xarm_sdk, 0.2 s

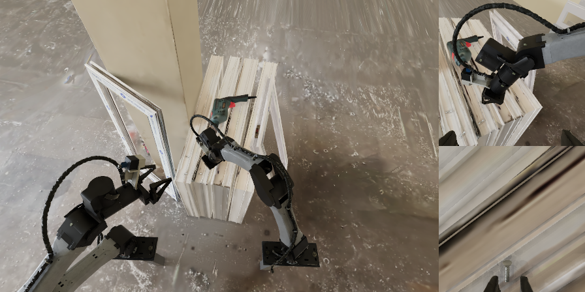R 376 12 625, 25 22 -94, 67 -74 0, 18. L 178 154 910, 69 -68 -26, -63 -73 26, 81. Camera -118 -38 1593, 51 1 -86, 3 -100 1
right.set_servo_cartesian([375.9, 11.7, 625.0, 179.9, -19.4, 42.4])
right.set_gripper_position(165)
left.set_servo_cartesian([178.3, 153.7, 909.8, 134.7, -68.7, 2.7])
left.set_gripper_position(742)

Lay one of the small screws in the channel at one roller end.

right.set_servo_cartesian([375.0, 14.5, 615.6, 179.8, -19.3, 42.0])
right.set_gripper_position(160)
left.set_servo_cartesian([178.3, 153.7, 909.7, 134.9, -68.6, 2.5])
left.set_gripper_position(746)
